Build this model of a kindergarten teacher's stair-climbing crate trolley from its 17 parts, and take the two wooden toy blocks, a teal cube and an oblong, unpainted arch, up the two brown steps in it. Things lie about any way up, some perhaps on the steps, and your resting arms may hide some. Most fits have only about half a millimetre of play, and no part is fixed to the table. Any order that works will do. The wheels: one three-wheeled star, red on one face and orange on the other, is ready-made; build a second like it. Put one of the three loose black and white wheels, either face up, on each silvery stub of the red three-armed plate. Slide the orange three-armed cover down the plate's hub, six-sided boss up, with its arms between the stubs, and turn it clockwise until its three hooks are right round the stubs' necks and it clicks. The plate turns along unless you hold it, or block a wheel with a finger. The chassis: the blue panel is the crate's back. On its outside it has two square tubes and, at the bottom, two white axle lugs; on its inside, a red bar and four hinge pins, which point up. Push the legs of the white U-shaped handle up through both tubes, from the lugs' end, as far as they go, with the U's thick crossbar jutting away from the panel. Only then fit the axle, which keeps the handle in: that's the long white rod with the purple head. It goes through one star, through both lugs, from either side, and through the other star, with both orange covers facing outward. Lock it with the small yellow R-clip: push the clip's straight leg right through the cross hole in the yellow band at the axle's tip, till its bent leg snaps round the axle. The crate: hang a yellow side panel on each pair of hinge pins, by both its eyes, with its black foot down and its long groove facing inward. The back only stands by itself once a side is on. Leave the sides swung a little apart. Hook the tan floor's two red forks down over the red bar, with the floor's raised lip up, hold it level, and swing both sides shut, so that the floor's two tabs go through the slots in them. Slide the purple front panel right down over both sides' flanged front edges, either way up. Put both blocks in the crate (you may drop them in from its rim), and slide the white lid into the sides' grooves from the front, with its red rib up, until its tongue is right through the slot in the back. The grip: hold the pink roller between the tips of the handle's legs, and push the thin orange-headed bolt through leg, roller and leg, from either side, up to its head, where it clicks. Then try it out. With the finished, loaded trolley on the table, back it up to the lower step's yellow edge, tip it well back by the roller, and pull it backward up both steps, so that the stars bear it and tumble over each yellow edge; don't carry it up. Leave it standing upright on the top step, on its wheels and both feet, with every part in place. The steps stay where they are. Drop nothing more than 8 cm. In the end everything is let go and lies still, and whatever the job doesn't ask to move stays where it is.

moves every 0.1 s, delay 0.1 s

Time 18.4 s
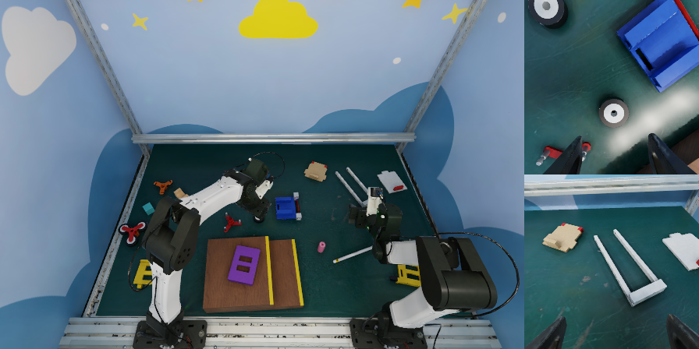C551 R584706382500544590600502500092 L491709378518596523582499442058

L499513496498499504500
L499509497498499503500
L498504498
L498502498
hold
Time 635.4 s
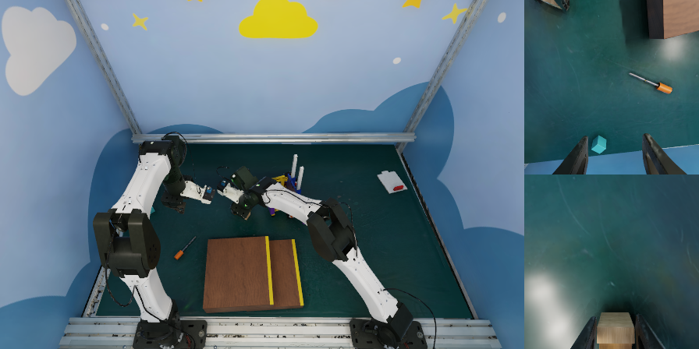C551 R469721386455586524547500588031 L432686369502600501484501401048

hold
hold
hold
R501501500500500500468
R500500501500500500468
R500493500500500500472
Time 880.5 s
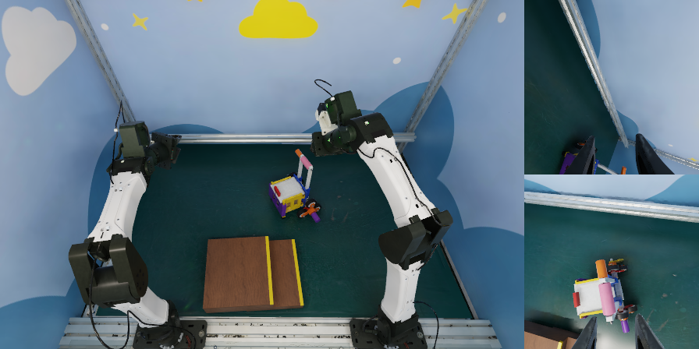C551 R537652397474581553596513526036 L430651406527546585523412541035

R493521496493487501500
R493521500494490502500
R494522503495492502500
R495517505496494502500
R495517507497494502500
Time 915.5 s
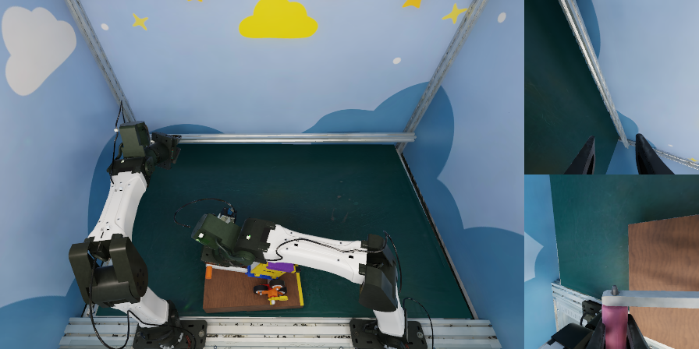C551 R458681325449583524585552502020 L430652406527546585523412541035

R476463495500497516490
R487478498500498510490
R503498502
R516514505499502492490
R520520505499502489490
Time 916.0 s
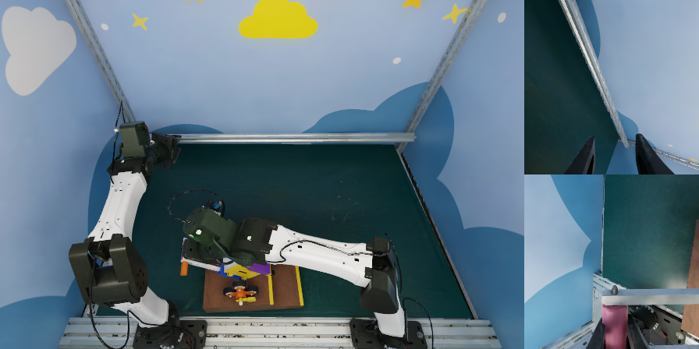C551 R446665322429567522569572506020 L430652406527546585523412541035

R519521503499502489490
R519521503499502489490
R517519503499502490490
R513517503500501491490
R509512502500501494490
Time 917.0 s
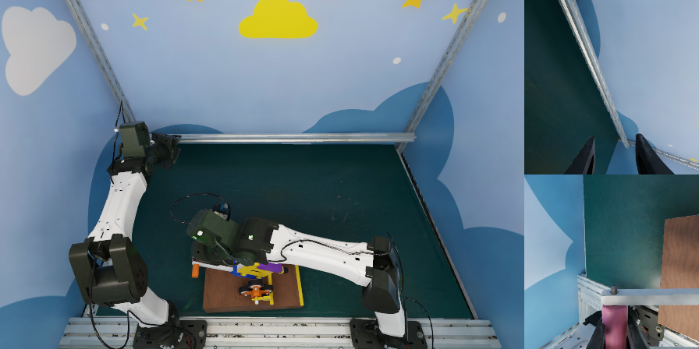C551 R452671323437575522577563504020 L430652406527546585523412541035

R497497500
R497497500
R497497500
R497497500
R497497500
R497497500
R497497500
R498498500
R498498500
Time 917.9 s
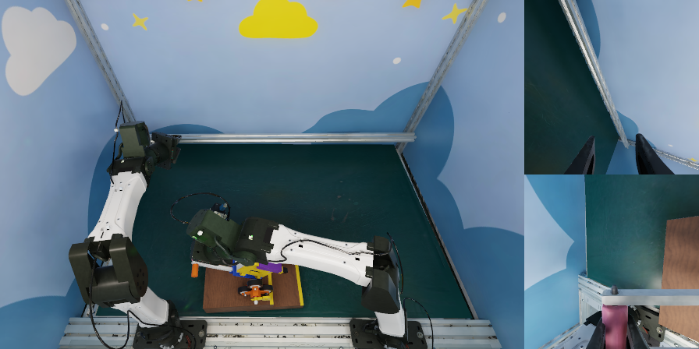C551 R451671323437574522577564505020 L430652406527546585523412541035

R498498500
R502495502
R506492504
R509488504
R513483505
R517480503
R520480501
R523483500
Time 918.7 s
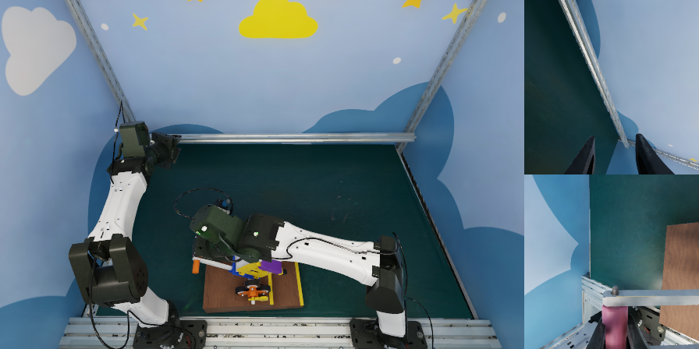C551 R454665324435572524575566505020 L430652406527546585523412541035

R524486500
R525489500498500497490
R526494500498500496490
R526498500498499495490
R525502500497499494490
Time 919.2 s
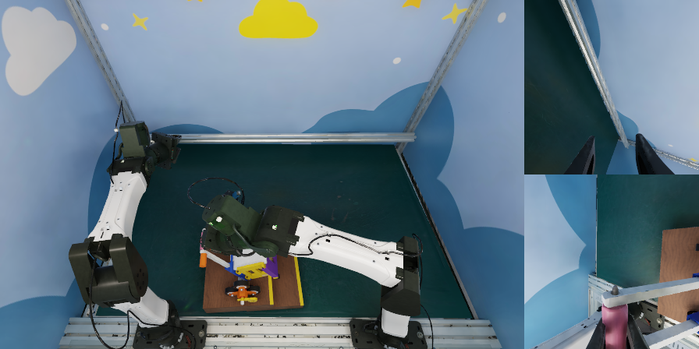C551 R460657325433570525573568505020 L430652406527546585523412541035

R521507499497499494490
R519508499497499494490
R518509499498499493490
R516510499497499493490
R514509499497499493490
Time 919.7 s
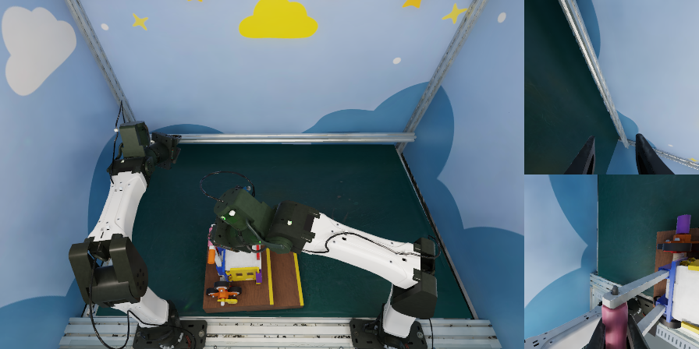C551 R465653325432569525572569505020 L430652406527546585523412541035

R513508499497499494490
R512507499497499494490
R512507499498499494490
R512506499498499494490
R512506499498499494490
R512506499497500494490
R512506499497500494490
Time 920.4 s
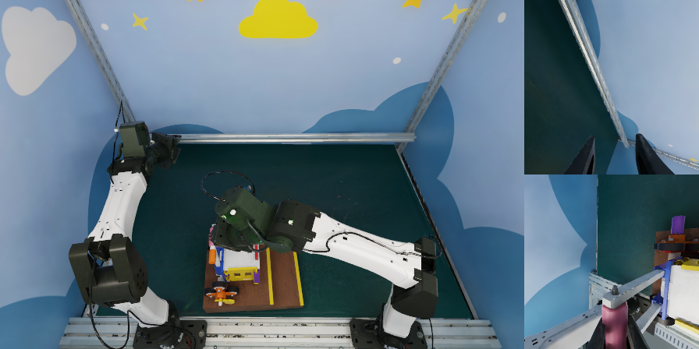C551 R465653325432569525573569506020 L430652406527546585523412541035

R512506499497500494490
R510506498498500494490
R508507498498500495490
R507507498498500495490
R505507499499500496490
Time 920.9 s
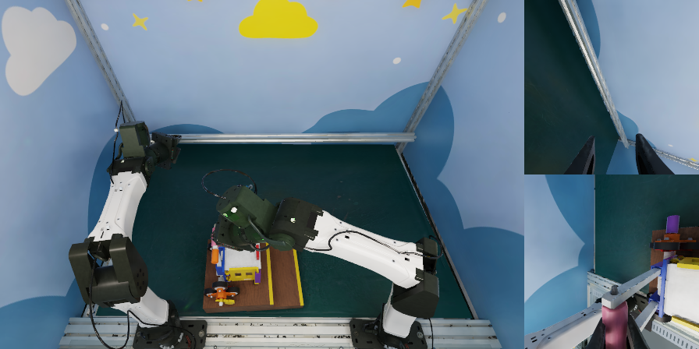C551 R467653325434571523574567505020 L430652406527546585523412541035

R504507499499500497490
R503508499499500497490
R503508499
R502507499
R502507499
R502507499
R502507499
R502507499
R502507499
R502506500
R501506500
R501506500
R501506500
R501506500
R501506500
R501505500
R501505500
R501505500
R501505500
R501505500
R499503499
R497500498500500500490
R497500498
R496501498500500499490
R495501498
R495501498
R496501498
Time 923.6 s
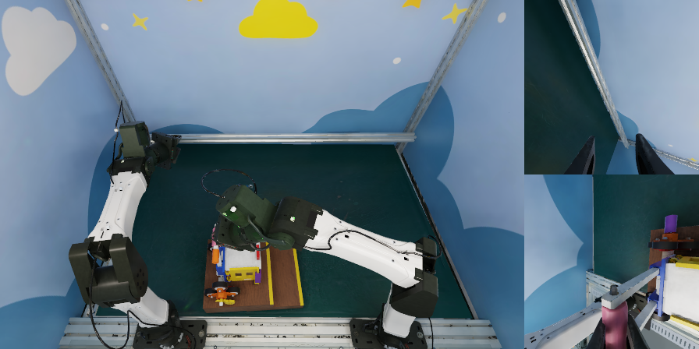C551 R467653325435572523575566505020 L430652406527546585523412541035

R496501498499500499490
R497501498
R497500498
R499499498
R499499498
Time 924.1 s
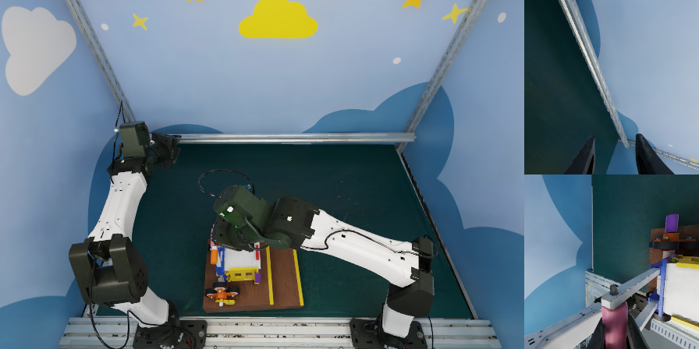C551 R466653325435573523575566505020 L430652406527546585523412541035

R498499498
R498499498
R498499499
hold
hold
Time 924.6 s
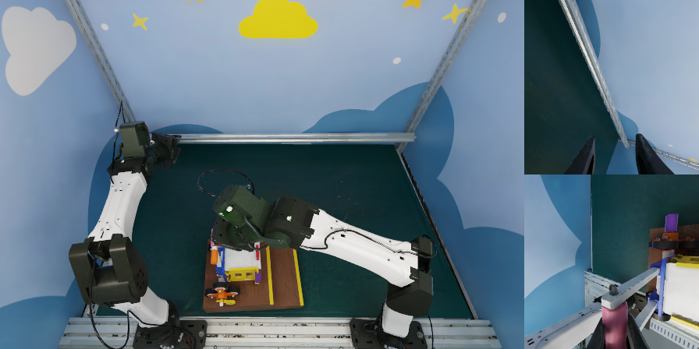C551 R466653325436573522576565505020 L430652406527546585523412541035

R499499500500500501522
R499499500500500501522
R499499501500500501518
R494492502502500504500
R494492501502500504500
R494493501502500504500
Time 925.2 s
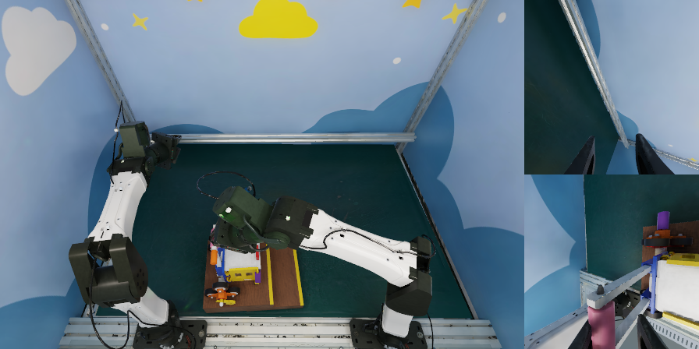C551 R468655324439576522578562503041 L430652406527546585523412541035

R497490501501500504500
R500488500501500504500
R504484500501500504500
R508479499501500504500
R514472497501500504500
R519465494501500504500
R523460492501500504500
R525456491502500505500
R520458493502499506500
R515461495503500507500
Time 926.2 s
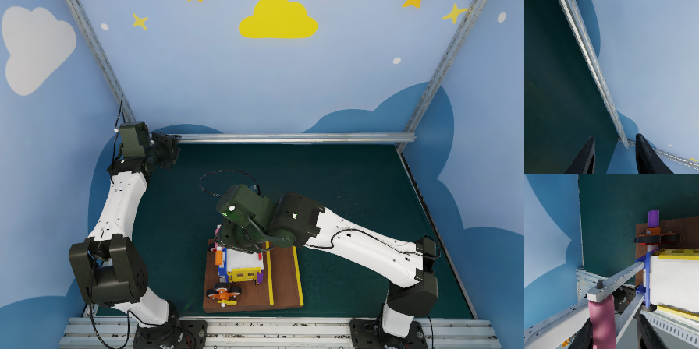C551 R473652323441578521580559502041 L430652406527546585523412541035

R509466497503500508500
R503468499503499509500
R499465501504500512500
R497464501504499513500
R496465501504499513500
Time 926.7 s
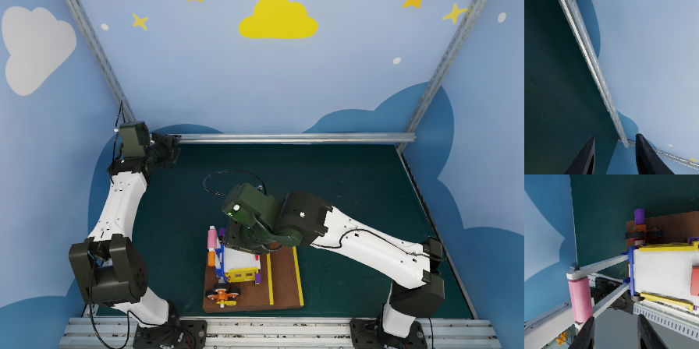C551 R477651321444580520582557502041 L430652406527546585523412541035

R494471502504499511500
R493483502502499507500
R493496502501499503500
R495504501
R497506501
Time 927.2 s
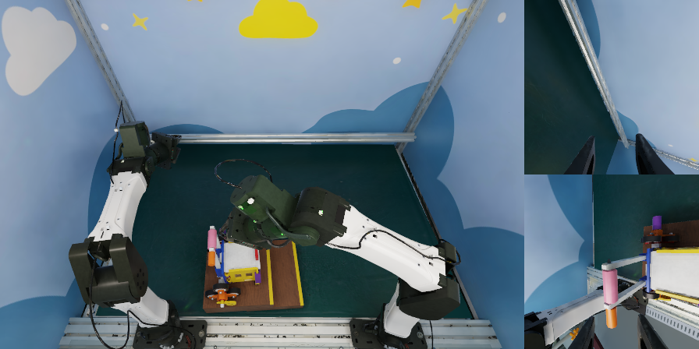C551 R476642322435573523575566504041 L430652406527546585523412541035

R498508500
R499508500
R499508500
R500509500
R500508501
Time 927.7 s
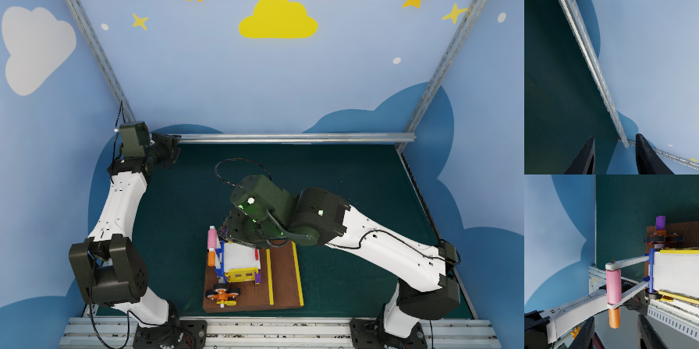C551 R475641321435572523575566505041 L430652406527546585523412541035

R500507501
R499504501
R500502500
hold
hold
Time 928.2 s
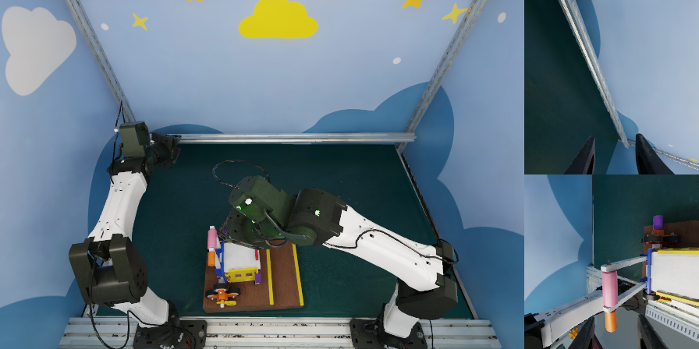C551 R475643322436573522576565505041 L430652406527546585523412541035

hold
hold
hold
hold
hold
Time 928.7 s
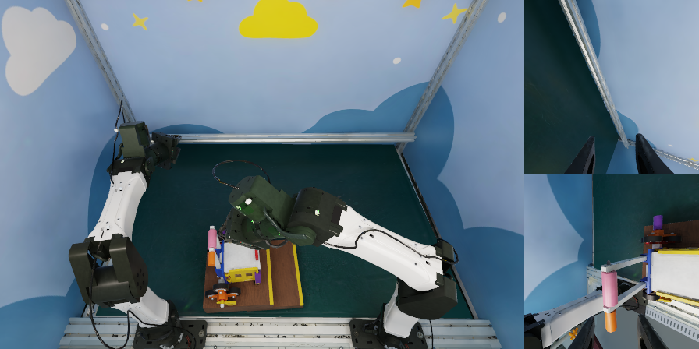C551 R475643322436573522576565505041 L430652406527546585523412541035

hold
hold
hold
hold
hold
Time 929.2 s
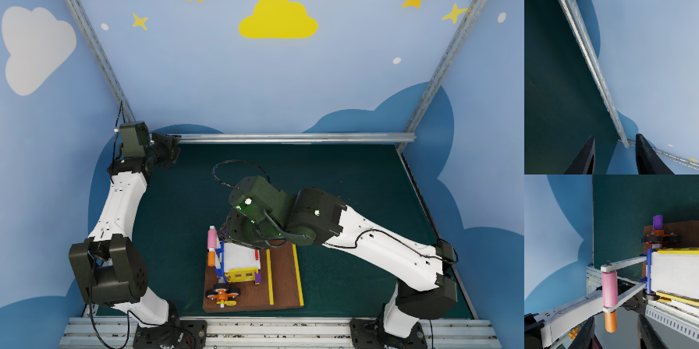C551 R475643322436573522576565505041 L430652406527546585523412541035

done
